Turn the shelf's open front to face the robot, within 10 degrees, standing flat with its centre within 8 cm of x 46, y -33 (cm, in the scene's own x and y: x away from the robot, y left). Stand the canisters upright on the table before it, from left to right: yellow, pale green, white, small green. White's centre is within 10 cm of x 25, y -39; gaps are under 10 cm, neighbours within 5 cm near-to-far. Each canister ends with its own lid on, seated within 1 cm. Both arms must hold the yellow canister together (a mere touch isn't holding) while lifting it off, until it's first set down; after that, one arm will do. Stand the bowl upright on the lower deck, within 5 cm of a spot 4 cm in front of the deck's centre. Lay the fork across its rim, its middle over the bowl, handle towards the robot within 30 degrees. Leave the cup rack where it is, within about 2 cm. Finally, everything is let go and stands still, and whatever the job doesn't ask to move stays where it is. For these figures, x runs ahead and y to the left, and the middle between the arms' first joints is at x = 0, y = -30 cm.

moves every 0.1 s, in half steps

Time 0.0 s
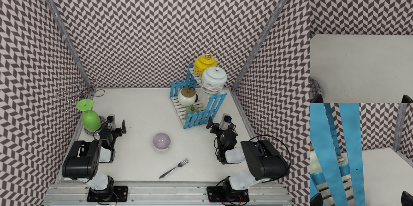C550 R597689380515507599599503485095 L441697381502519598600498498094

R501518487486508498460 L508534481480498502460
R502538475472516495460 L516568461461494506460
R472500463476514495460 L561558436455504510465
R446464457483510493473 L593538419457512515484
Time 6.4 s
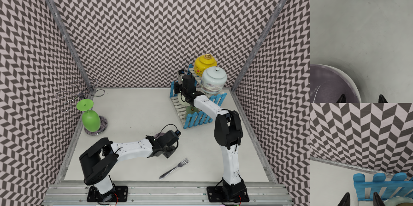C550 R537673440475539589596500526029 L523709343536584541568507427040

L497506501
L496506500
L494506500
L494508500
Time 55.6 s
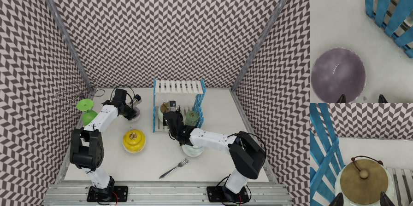C550 R522678385491536593599500510045 L469692390532583545574507433040

L497508492
L497508492
L497510492
L497510492
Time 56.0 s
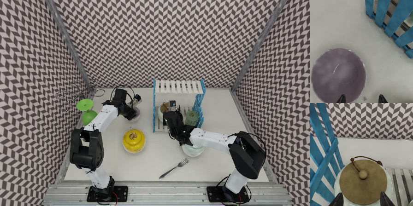C550 R522678386491536593600500509045 L469692390532583545574507433040

L497510492
L497510492
L497510492
L497510492
L496506494
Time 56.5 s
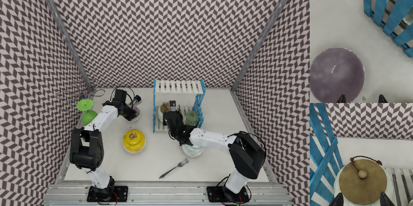C550 R522678386492536593600499509045 L469693390533584544573507432040

L497502497
hold
hold
hold
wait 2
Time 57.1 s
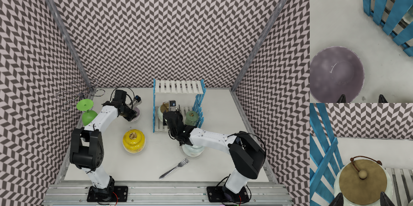C550 R522678386492536593600499509045 L469693389533584544573506432040

L498496499
L498496499
L500496500
L500496500
R495504513501498503500 L500496500
R489506526505496504500 L500496500
R490518541503496503500 L500496500
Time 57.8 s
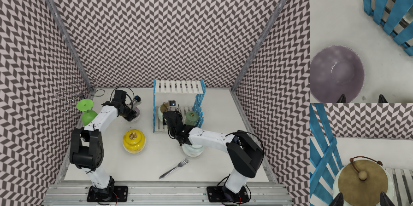C550 R522679387492536593600499509045 L468694389533584544573506432040

R491522548503494503500 L500496500
R490516546503494503500 L500496500
R487506531505492504500 L500496500
R485500526505492504500 L500496500
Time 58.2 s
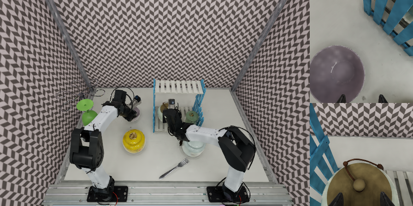C550 R523685394493537593600499508045 L468694389533584544573506432040

R487500523505494504500 L500496500
R488500523503494503500 L500496500
R492504520501494503500 L500496500
R491502516501494503500 L500496500
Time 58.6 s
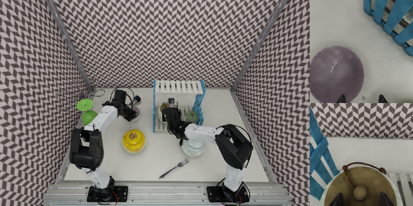C550 R522686397493537593600499508045 L468694389533584544573506432040

R491502516 L500496500
R491504516502496501500 L500496500
R494506515 L500496500
R494504510
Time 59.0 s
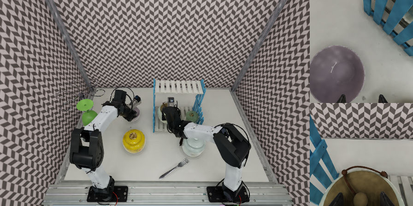C550 R522687399493536593600500507045 L468694389533584544573506432040

R496504505
R495506502
R495506502
R495506502
R495506502
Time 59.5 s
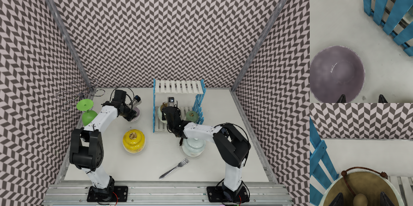C550 R522687399493536593600500507045 L468693389533584544573506432040

R495506502
R497506501
R497506501
R498506499
